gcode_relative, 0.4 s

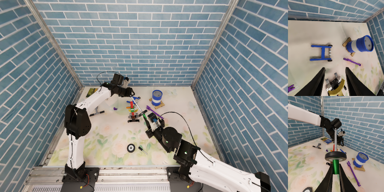R 225 -77 285, 82 55 -15, 57 -81 14, 15. L 506 32 154, 42 -51 -75, -30 -86 42, 48. Camera -53 -58 801, 64 -1 -77, -1 -100 1

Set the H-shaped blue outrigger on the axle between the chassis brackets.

T1 G91 G1 X0.0 Y0.0 Z-0.4 A0.0 B0.0 C0.0 S11.4
T2 G91 G1 X17.3 Y-4.9 Z-33.2 A6.8 B-1.0 C-0.9 S39.6
